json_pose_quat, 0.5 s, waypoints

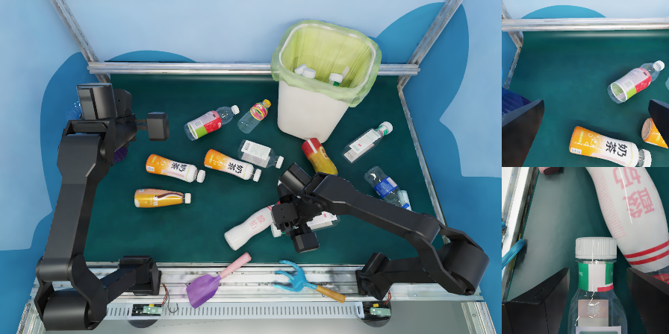R 149 -74 65, -7 33 -94, 97 24 1, 47. L 349 308 281, 76 0 -65, 0 -100 0, 86. Camera -81 40 863, 46 -2 -89, 0 -100 2
{"right": {"position": [0.149, -0.074, 0.065], "rotation": [0.128, -0.607, -0.776, -0.110], "gripper": 0.047}, "left": {"position": [0.349, 0.308, 0.281], "rotation": [0.001, -0.908, 0.003, -0.419], "gripper": 0.086}}

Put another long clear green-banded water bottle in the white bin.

{"right": {"position": [0.149, -0.074, 0.031], "rotation": [0.128, -0.608, -0.776, -0.109], "gripper": 0.048}, "left": {"rotation": [0.001, -0.908, 0.003, -0.420]}}
